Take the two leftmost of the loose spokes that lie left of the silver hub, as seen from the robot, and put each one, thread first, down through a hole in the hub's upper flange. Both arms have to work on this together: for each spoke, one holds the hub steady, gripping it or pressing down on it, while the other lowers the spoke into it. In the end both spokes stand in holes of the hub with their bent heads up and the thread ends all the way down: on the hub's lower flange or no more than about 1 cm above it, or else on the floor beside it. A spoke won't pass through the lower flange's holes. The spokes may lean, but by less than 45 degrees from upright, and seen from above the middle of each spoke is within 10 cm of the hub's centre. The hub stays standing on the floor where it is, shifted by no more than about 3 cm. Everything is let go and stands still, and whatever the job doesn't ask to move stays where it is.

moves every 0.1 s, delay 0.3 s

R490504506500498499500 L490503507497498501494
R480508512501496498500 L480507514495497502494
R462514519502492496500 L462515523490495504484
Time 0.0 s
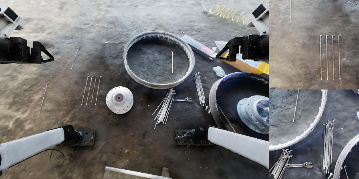C566 R585566312499589546600501500095 L409565310501589546600500499095

R451517525504491495500 L448521526487493506487
R440518526507491495500 L437528525484493506480
R435518526509492496500 L432534521482494506486
R431518521511493497500 L431541512480495505479
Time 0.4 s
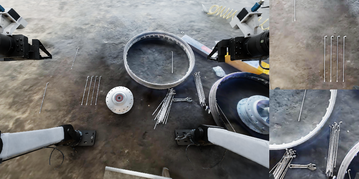C566 R576570314497589545600499509095 L402569316498592540600500503081

R429516517512494498500 L432545505479496504485
R428515509514495500500 L437550495478497501478
R428513504514496501500 L439553489478498500485
R429513496514496503500 L446558480477499497488
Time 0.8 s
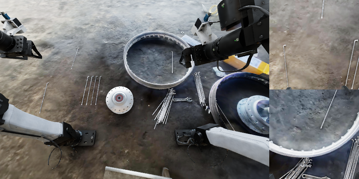C566 R553578318493588548596494526095 L380582325492597522599506512054

R429512492515496505500 L451561474477499495495
R431513484514496507500 L462561467476500493500
R432513479514496509500 L471560462476502493500
R435513473513496510500 L488546463480503492500
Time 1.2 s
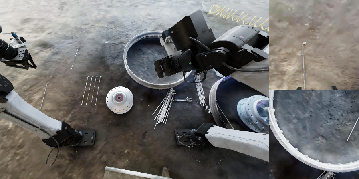C566 R528585314487583554592490538095 L360601324492600501598507516034

R436513468513495512500 L502534466483503492500
R440514462512495513500 L507519476488503494500
R442515459511495515500 L506509485492502496500
R447516464511497516500 L506502491496501496500
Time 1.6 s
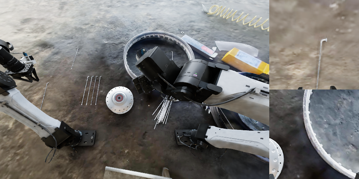C566 R506592303476577560587490548095 L351620315499598480599504516032

R451516470511500518500 L509498493498500496500
R463516485509502516500 L509498493497500496500
R471514495507503514500 L509498493497500496500
R482504504505503511500 L508497493497500496500
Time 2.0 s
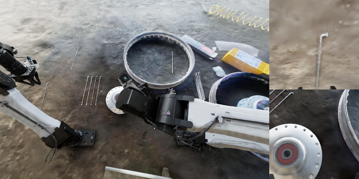C566 R489601287463569562581493558095 L352622313501597476599503515032

R488496505504503509500 L507497493497500496500
R494492502502501506500 L507497493497500496500
R499494500501500502500 L508497493497500496500
R501496499 L507497493497500496500
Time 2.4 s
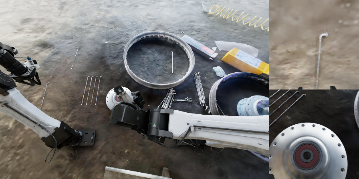C566 R482608284457563564582497558095 L352623313501597476599503515032

R501496499 L507497493497500496500
R501497499 L507497493497500496500
R501496499 L507497493497500497500
R501496499 L507497493497500497500
R501496499 L507497494498500497500
R501496499 L506497494498500497500
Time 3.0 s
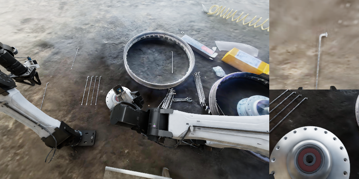C566 R481608284455562565582499558095 L352623313501597476599503515032

R501496499 L506497494498500497500
R501497499 L506497494498500497500
R501497499 L506497494497500497500
R501497500 L506497494497500497500
R501497500 L506497494498500497500
R501497500 L505497495498500498500
R501497499 L505498495
R501498500 L505498495
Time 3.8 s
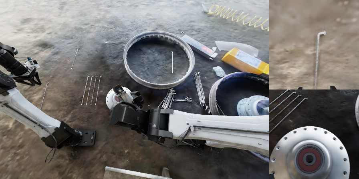C566 R481607284455562565582499558095 L352622312502597475599502515032

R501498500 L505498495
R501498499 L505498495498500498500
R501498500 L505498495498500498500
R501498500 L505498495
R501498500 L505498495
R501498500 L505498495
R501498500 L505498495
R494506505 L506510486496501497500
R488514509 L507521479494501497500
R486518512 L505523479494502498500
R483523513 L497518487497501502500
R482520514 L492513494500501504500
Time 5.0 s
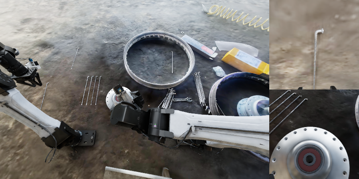C566 R481607284455561565582499558095 L354625310505596472599499515032

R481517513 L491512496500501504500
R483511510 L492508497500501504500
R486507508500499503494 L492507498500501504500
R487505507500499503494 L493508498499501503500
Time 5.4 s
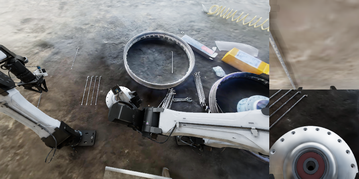C566 R478614286457562565582497557095 L357633305509594466599496515032

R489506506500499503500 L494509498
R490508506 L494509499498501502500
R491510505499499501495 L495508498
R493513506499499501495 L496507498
